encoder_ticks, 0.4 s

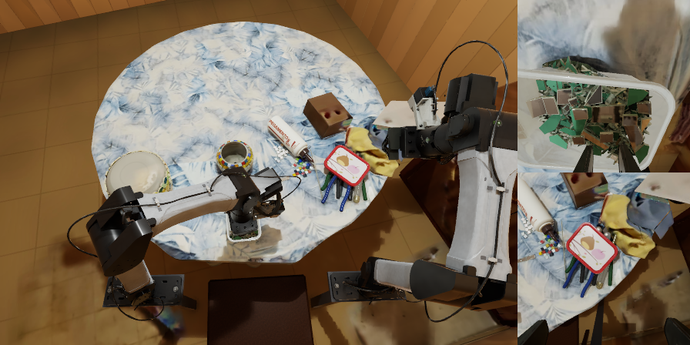R joints -12 77 98 -85 -7 -12, 272 -346 303, 46 3 -89, 3 -100 -2, 92. L joints -59 102 74 -63 0 19, 164 41 71, -1 2 -100, -97 -22 1, 21. Camera -88 17 867, 46 -3 -89, -2 -100 2
1909,2920,3164,1085,1968,1917,92,1380,3208,2892,1328,2049,2259,21

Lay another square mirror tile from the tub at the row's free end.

1909,2920,3164,1085,1968,1917,92,1377,3211,2879,1347,2045,2258,20
